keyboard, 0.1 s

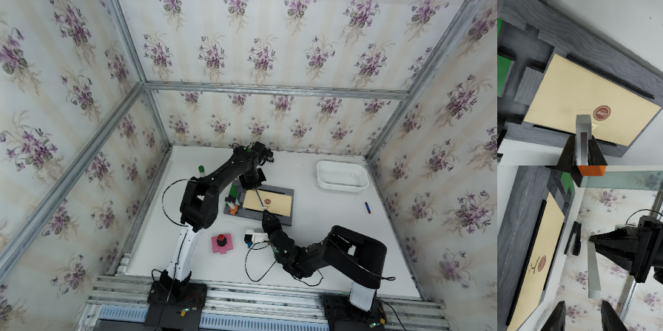R 85 787 411, -25 17 95, -27 -96 10, 30. L 40 787 542, 19 98 10, 93 -21 30, 12. Camera 889, 1 76 65, 100 -1 0

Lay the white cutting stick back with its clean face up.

R> a1 f1 w2 x1 L> x4
